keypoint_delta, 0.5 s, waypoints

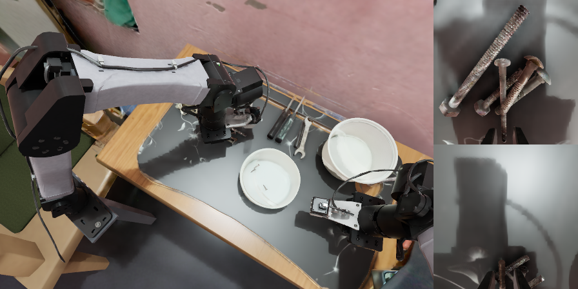R 289 586 31, -13 99 6, 27 -3 96, 18. L -9 597 250, -1 100 0, 19 0 -98, 16. Camera 619, 0 94 35, 100 0 0

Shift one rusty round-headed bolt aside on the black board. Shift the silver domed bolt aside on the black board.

R503514501493497493493500493 L502513501494498492492499501
